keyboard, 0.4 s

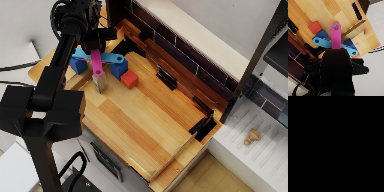R -104 755 434, 0 100 1, -99 0 -17, 20. Camera 857, 0 92 39, 100 0 0

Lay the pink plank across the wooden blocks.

> f1 w2 i1 z14
